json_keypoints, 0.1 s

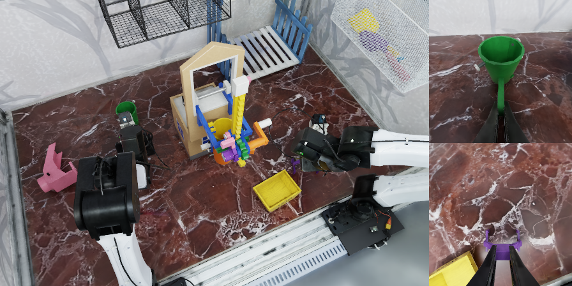R 174 -240 70, 47 -18 -87, -37 -93 0, 21. L 471 202 27, 86 -7 -51, -8 -100 1, 8. Camera -105 181 857, 47 -21 -86, -40 -92 0
{"right": {"points": [118.0, -218.6, 173.8, 181.5, -221.3, 70.0, 166.4, -259.3, 69.8]}, "left": {"points": [368.3, 210.7, 88.8, 469.9, 187.8, 27.5, 472.2, 216.1, 27.3]}}

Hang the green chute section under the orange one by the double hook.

{"right": {"points": [116.1, -220.5, 195.5, 173.5, -234.7, 90.6, 166.2, -253.3, 91.0]}, "left": {"points": [367.0, 211.1, 112.0, 468.6, 192.5, 50.1, 470.2, 212.4, 50.0]}}
